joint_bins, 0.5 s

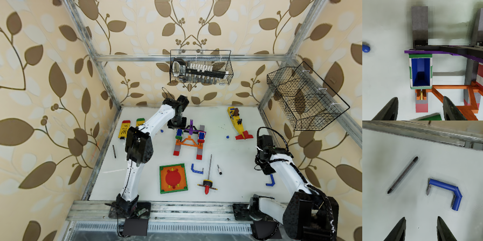R joints -7 66 40 -51 26 69, 198 -405 97, 14 -45 -88, -98 -20 -5, 36. L joints -30 127 122 -74 -2 -22, 420 73 143, 19 -6 -98, -15 -99 3, 53. Camera -124 31 871, 64 3 -77, 2 -100 -2

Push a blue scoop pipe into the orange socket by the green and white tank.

94 116 120 116 114 136 99 128 128 128 128 128 128 139
